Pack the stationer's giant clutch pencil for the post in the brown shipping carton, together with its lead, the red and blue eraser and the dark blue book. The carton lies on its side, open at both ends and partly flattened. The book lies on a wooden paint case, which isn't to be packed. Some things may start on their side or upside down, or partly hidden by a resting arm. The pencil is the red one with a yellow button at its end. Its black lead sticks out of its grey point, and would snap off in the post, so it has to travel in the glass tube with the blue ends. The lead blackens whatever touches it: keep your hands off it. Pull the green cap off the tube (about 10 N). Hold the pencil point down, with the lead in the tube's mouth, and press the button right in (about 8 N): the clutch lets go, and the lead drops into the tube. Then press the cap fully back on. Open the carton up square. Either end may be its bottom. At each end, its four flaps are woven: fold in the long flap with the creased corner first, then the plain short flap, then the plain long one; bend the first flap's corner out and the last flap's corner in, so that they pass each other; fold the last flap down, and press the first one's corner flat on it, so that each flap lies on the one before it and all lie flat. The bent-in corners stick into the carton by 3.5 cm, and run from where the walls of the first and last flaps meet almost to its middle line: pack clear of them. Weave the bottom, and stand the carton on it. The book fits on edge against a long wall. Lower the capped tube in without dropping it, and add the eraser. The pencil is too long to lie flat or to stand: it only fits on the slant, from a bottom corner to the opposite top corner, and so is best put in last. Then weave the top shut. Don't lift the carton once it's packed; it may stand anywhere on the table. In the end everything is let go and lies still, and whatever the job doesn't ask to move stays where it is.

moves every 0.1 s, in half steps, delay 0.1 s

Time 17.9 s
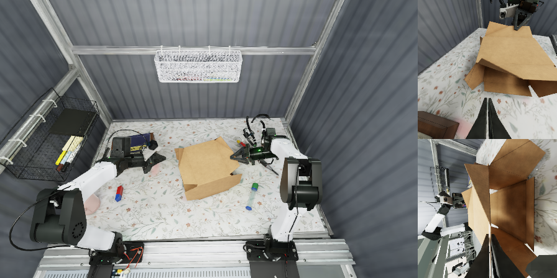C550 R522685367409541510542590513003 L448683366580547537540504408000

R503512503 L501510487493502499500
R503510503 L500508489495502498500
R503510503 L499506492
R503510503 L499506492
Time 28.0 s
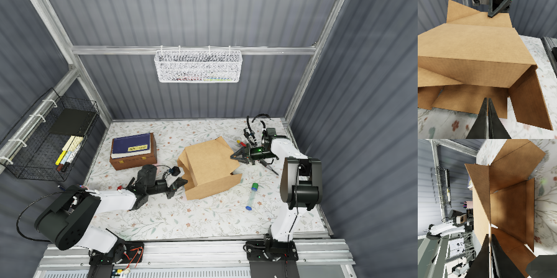C550 R522685368409541510542590513003 L470701343583542536540500408000

R502510499 L485520398500504506500
R502510499 L529520411500514504500
R503510501 L560522430497518508500
R502510499 L550526484492508507500
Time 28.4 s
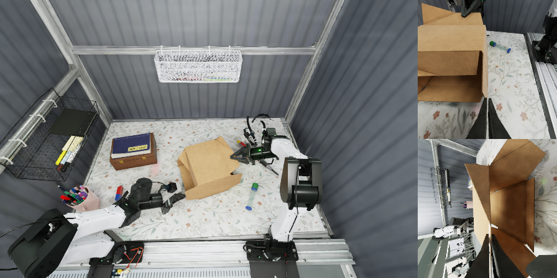C550 R522685368409541510542590513003 L474701325587542524526502404000

R502510499 L528518532496498506500
R502510499 L500496591504476499500
R503510501 L486482616510464492500
R503510501 L485484607511452489500
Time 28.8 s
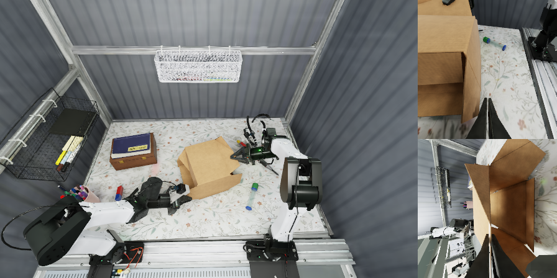C550 R522685368409541510542590513003 L477703331586545525528500404000

R503510501 L489488597511444489500
R502510499 L497492583508436488500
R502510499 L499492578507430486500
R502510499 L516500556506438487500
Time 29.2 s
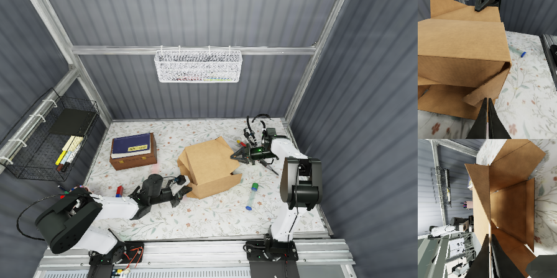C550 R522685368409541510542590513003 L478703339581542540544501410000

R502510499 L526506539504448490500
R503510501 L520506524503466492500
R503510501 L510498520504480494500
R502510499 L462504518499486498500
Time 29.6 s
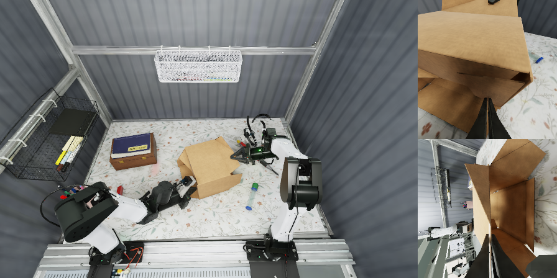C550 R523685368409541510542590513003 L482707341573543554559501419000

R502510499 L424516513497488503500
R503510501 L397512533501482502500
R503510501 L385506551507478501500
R502510499 L411556540496482510500
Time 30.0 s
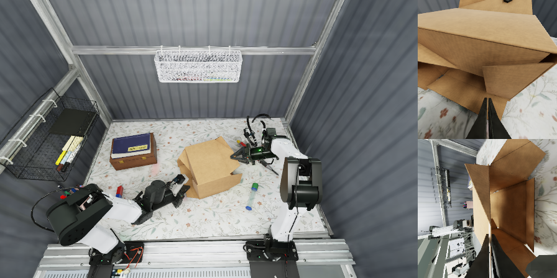C550 R523685368409540510542590513003 L472708345569543558564500423000

R502510499 L430604519485486517500
R503510501 L470600506484492515500
R503510501 L493564503491496510500
R503510501 L512510519
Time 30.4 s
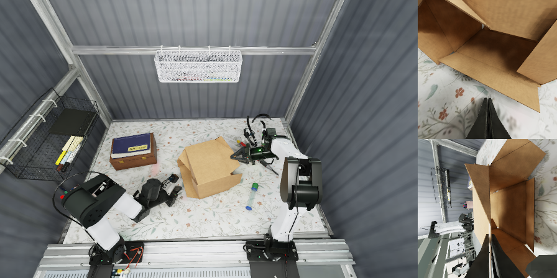C550 R523685368409540510542590513003 L463720349562552558569499427000

R502510499 L515508522503494501500
R503510501 L522506523504496500500
R502510499 L522502523504496499500
R503510501 L518490523509494494500
